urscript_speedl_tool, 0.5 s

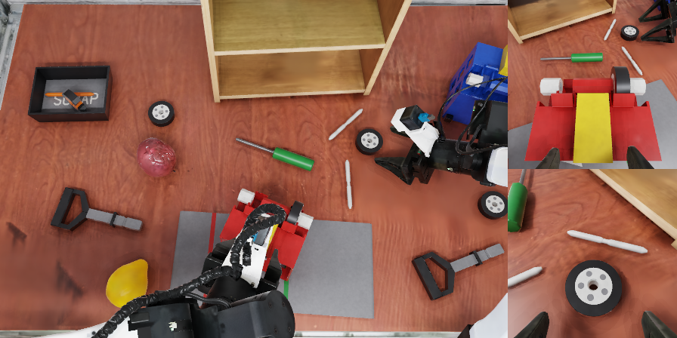R 264 827 382, -72 55 42, 50 0 87, 73. L 5 691 150, 31 61 73, 92 1 -39, 52. Camera 855, 0 93 37, 100 0 0

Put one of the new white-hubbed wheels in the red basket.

speedl(in_tool([0.003, 0.003, 0.034, -0.01, 0.00, 0.00]), a=5) # right
rq_move(56) # right
speedl(in_tool([0.000, 0.003, 0.035, -0.02, -0.01, 0.03]), a=5) # left
rq_move(115) # left
